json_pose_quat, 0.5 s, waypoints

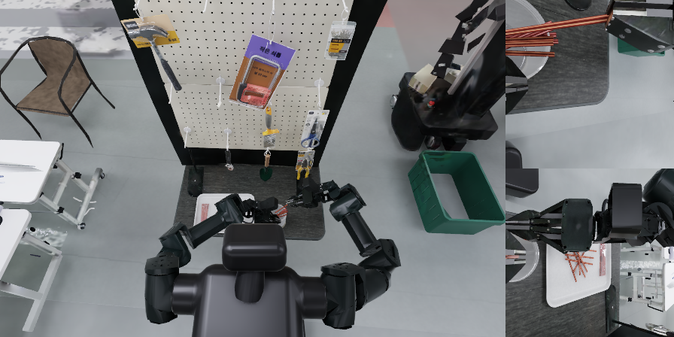R 470 -158 192, 2 82 -58, 100 -1 2, 3. L 423 -101 94, -2 -70 -71, -100 2 0, 4. Camera -160 -28 1394, 56 3 -83, 3 -100 -2
{"right": {"position": [0.470, -0.158, 0.192], "rotation": [0.317, -0.629, -0.627, -0.333], "gripper": 0.003}, "left": {"position": [0.423, -0.101, 0.094], "rotation": [0.272, 0.645, -0.662, 0.267], "gripper": 0.004}}

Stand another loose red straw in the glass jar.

{"right": {"position": [0.469, -0.133, 0.129], "rotation": [0.321, -0.630, -0.625, -0.330], "gripper": 0.000}, "left": {"position": [0.420, -0.102, 0.094], "rotation": [0.275, 0.644, -0.662, 0.266], "gripper": 0.000}}
